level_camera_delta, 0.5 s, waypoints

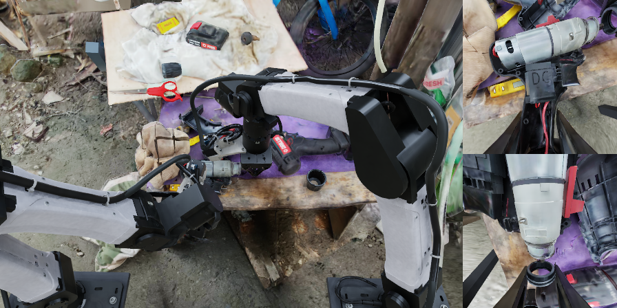R 53 658 412, 1 100 0, -1 0 100, 34. L -83 680 317, 17 78 60, 95 3 -30, 43. Camera 703, 0 83 56, 100 0 0

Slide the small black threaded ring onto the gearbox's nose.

R478503500499499499466 L500500500500500500457
